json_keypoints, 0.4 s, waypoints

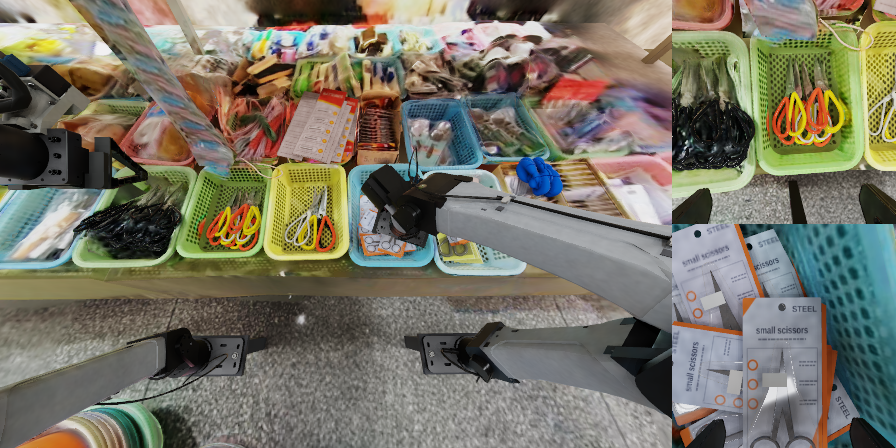R 285 -175 102, 34 -21 -92, -38 -92 8, 75. L 277 353 328, 47 -2 -88, -2 -100 2, 92. Camera 54 -11 575, 46 0 -89, -1 -100 -1
{"right": {"points": [244.2, -149.3, 212.5, 302.5, -131.0, 98.7, 266.6, -219.1, 106.2]}, "left": {"points": [220.9, 355.2, 434.6, 275.8, 296.4, 329.3, 277.8, 408.6, 327.6]}}

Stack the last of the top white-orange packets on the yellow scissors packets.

{"right": {"points": [244.9, -148.7, 197.3, 303.1, -130.3, 83.5, 267.3, -218.3, 90.9]}, "left": {"points": [220.8, 355.1, 434.8, 275.9, 296.4, 329.6, 277.9, 408.6, 327.8]}}
